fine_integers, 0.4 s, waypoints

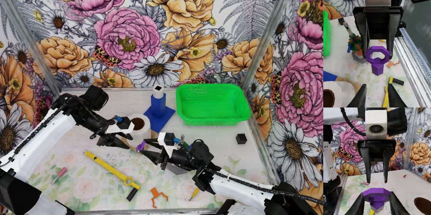R 194 -1 272, 27 95 13, 96 -28 2, 37. L 211 61 271, -19 -74 -64, -96 27 -3, 32. Camera -145 -50 876, 65 -1 -76, -2 -100 0
19391,-91,27158,-12971,-9949,-14952,3733,21129,6053,27119,14180,-18982,6986,3212

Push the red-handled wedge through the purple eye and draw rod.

19497,-99,27193,-12963,-9967,-14976,0,21405,6134,27177,14309,-18938,6991,3280
